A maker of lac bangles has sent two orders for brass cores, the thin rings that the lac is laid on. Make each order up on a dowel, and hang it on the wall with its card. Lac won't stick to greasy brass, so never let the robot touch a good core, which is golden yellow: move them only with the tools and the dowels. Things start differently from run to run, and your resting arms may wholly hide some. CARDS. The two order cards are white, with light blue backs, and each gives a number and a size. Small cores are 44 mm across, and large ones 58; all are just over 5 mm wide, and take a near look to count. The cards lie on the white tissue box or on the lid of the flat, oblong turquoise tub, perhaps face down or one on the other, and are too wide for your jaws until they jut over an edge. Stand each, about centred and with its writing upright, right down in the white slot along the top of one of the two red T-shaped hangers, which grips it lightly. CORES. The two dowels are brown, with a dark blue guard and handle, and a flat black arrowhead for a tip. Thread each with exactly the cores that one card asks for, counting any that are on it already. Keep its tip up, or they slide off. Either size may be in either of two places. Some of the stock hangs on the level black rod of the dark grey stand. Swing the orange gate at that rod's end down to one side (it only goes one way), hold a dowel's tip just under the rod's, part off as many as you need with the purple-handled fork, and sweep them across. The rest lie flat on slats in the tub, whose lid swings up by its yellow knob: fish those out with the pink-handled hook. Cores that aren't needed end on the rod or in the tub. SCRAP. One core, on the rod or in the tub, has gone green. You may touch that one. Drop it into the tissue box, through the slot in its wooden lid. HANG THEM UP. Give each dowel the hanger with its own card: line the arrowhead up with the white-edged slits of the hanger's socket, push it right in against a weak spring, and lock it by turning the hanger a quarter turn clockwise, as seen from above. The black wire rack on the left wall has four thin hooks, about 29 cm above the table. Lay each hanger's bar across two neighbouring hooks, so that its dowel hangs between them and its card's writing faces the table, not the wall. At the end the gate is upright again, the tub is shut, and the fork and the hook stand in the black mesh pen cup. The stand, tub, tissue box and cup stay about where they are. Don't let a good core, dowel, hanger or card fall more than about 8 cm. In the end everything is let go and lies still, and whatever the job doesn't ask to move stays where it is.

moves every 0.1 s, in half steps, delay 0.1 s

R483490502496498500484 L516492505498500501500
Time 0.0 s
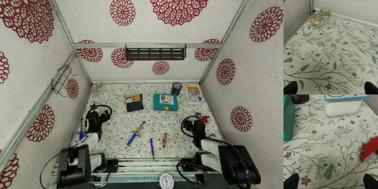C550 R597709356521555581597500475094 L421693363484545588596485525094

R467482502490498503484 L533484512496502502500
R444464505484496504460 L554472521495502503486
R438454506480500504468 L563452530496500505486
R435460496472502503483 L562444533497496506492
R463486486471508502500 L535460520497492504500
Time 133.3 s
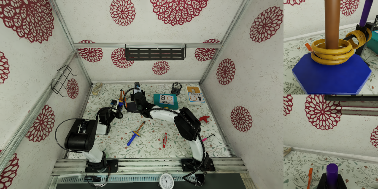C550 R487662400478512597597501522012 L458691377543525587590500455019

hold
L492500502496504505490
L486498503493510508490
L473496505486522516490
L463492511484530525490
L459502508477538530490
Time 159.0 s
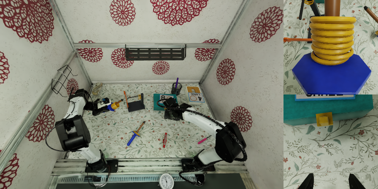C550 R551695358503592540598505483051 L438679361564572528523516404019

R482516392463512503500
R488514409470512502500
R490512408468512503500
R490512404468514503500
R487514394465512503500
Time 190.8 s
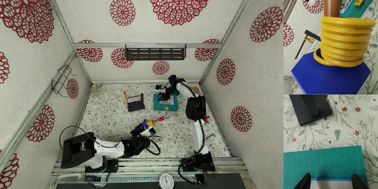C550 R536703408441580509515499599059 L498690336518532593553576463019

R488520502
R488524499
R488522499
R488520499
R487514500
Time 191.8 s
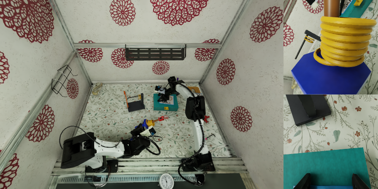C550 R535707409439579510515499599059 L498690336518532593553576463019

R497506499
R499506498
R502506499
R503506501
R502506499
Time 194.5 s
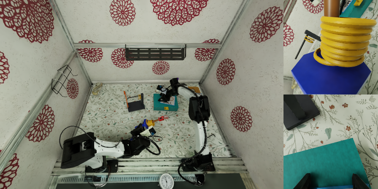C550 R538707410439576522533499594059 L498690336518532593553576463019

R573502514495534491500
R567502508494530492500
R565502507494530492500
R564502505493526490500
R564502502491526491500
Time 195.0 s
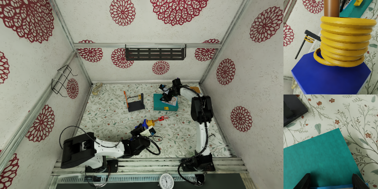C550 R543706412442576529544499590059 L498690336518532593553576463019

R567502503491526491500
R563502499492524493500
R563502499492524493500
R562502497492524493500
R557502497492522493500
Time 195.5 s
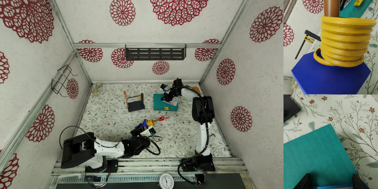C550 R546706413444576533550498587059 L498690336518532593553576463019

R554502496492520493500
R552502495490518494500
R549502494489516492500
R549502494489514492500
R549502494489514492500
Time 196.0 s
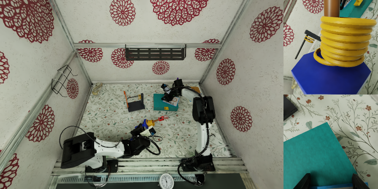C550 R547706414446576535552498585059 L498690336518532593553576463019

R544502493492512493500
R529502491493508495500
R509502491495504498500
R495502491
R491502491
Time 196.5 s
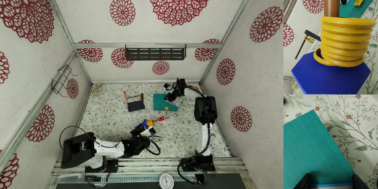C550 R554707414452579537558498581059 L498690336518532593553576463019

R491502491
R491502491
R490500494
R490500494
R490500494
R490500494
R490500494
R493502495
R495502498
R496502497
R496502497
hold
R494500501
R491500505
R483496511
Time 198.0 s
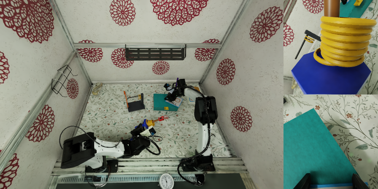C550 R554707414452580537559498581059 L498690336518532593553576463019

R474492518
R471480522
R471466531
R475448529508498503500
R478430532513496502500
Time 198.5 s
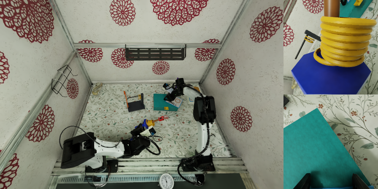C550 R552707412453583531559504580059 L498690336518532593553576463019

R483424536518496504500
R486420546524498503500
R501428536529500507500
R514432527535502511500
R534430509540506515495
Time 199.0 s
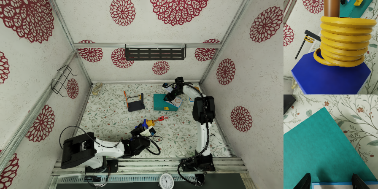C550 R552705409453585525560509580059 L498690336518532593553576463019

R548420502546508519495
R561420500547510520500
R542420523547506516500
R539418527550504517500
R540418524552504518500
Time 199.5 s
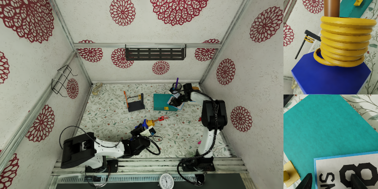C550 R562705397450581531565511575055 L498690336518532593553576463019

R553416506553506519500
R546416519550506514500
R545416521552504513492
R543414522554504512492
R546412514554502512500
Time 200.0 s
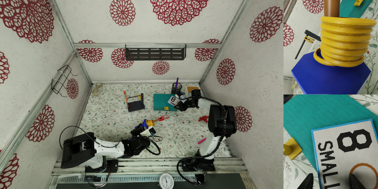C550 R572705388447574541570512570049 L498690336518532593553576463019

R545408521553502510500
R528404540555498505500
R521406543554494503500
R520410542553494502500
R525412539551496502500
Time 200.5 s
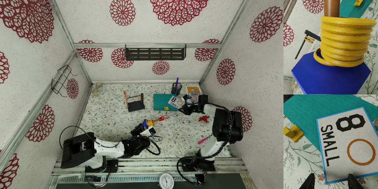C550 R579705382445569547574515565047 L498690336518532593553576463019

R523412540550494501500
R521412543551494498500
R519412544550492496500
R519416540550494496500
R520416542549494494500
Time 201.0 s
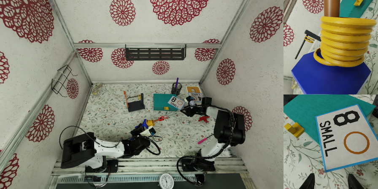C550 R582704379444565550575516564047 L498690336518532593553576463019

R516418543549492494500
R514416549548492493500
R511418551546492494500
R510420549545492492500
R508420550545492492500
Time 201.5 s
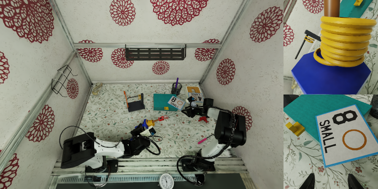C550 R584704378443564552576516563047 L498690336518532593553576463019

R510420549545492492500
R509426547541494492500
R509442543532496492500
R507460535524498494500
R507476526516498496500
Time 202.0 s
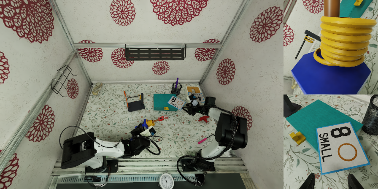C550 R584696382443557559574506567047 L498690336518532593553576463019

R505490513510500497500
R504496507
R504500503
R502504499
R502506499
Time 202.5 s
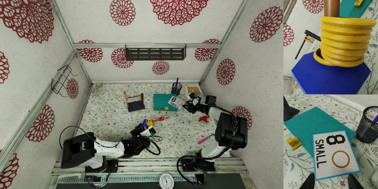C550 R585693385443554562573500568047 L498690336518532593553576463019

R502506499
R502506499
R501506497
R501504497
R501506497
R501504497
R501504497
R502502499504498495495
R504500498511496490495
R506496499522492482495
R508494498533488476500
R511492499541484470500
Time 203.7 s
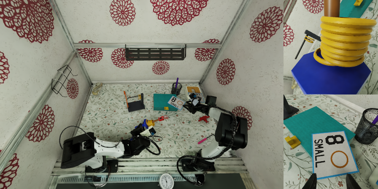C550 R585693384444552564572492569040 L498690336518532593553576463019

R513490502548482466500
R511490503549480465500
R508490503552480466500
R506490503552478466500
R505490504552476466500
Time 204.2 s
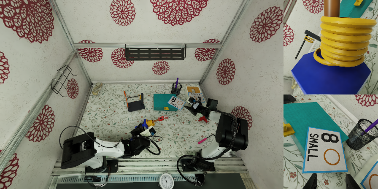C550 R588694384447547571562465570040 L498690336518532593553576463019

R505494504552476466500
R503502501550476467500
R502514499549476468500
R502518499549476468500
R500518500549476468500
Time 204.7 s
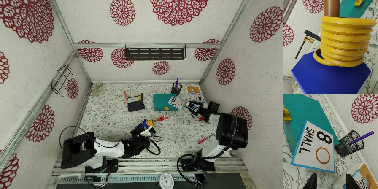C550 R590694385447536577544434561040 L498690336518532593553576463019

R502516499550476467500
R501518497550476467500
R501518497550476467500
R500522496550476467500
R497524495550476467500
